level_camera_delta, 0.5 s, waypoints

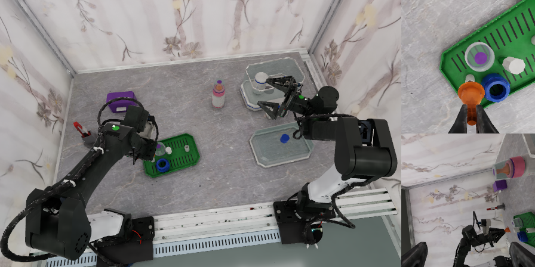R 203 650 494, -92 -3 40, -11 98 -19, 96. L -206 771 332, 6 97 23, 97 0 -25, 11. Camera 872, -2 89 47, 100 2 0

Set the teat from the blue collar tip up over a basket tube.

R500500500500500500501 L499519502499501500489
